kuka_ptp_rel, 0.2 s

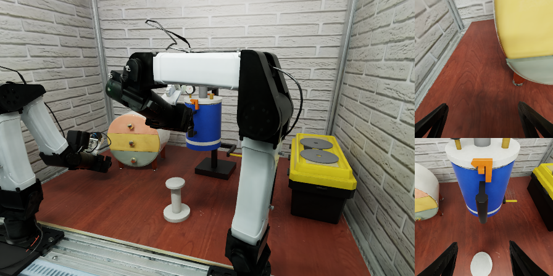R joints 73 86 88 -75 59 72, 225 -68 293, 85 -11 -51, -13 -99 -1, 65. L joints 5 91 20 43 -11 7, 368 367 60, 85 26 -46, 19 -96 -19, 92. Camera -350 -300 462, 92 24 -32, 25 -97 0

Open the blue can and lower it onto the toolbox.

R: PTP_REL {A1 0.02, A2 -0.10, A3 -0.10, A4 0.12, A5 0.24, A6 0.06}
R: GRIP(63.6)
